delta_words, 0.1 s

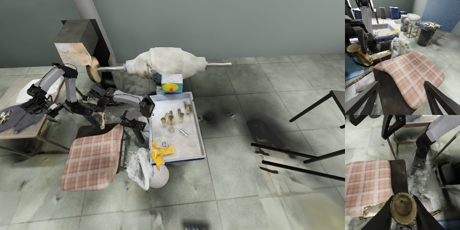R -561 825 564, -71 70 -2, 0 2 100, 39. L -732 794 476, 80 39 -45, -45 -9 -89, 92. Camera 1027, 0 85 53, 100 0 0

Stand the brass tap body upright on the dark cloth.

R left 45 up 39 near 30 ccw 9 tipleft 9 close 39 L right 6 up 9 away 7 tipaway 4 ccw 1 tipright 4
